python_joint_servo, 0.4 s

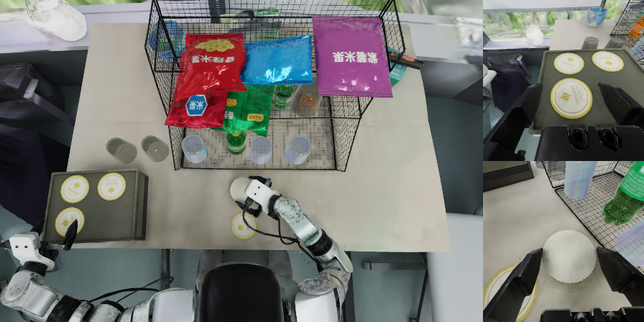R joints -23 -30 23 -32 20 60 26, 263 -11 39, 43 68 -59, 85 -52 1, 77. L joints 14 61 64 34 -22 20 -71, 176 475 131, 89 -2 -46, -3 -100 0, 81. Camera 136 -3 843, 26 0 -96, -3 -100 -1
right.servo_j([-0.402, -0.525, 0.394, -0.564, 0.344, 1.051, 0.461])
right.gripper.move(0.077)
left.servo_j([0.250, 1.060, 1.116, 0.599, -0.381, 0.349, -1.246])
left.gripper.move(0.081)

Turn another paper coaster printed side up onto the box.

right.servo_j([-0.403, -0.520, 0.387, -0.567, 0.352, 1.046, 0.462])
right.gripper.move(0.066)
left.servo_j([0.254, 1.060, 1.116, 0.603, -0.389, 0.344, -1.250])
left.gripper.move(0.082)
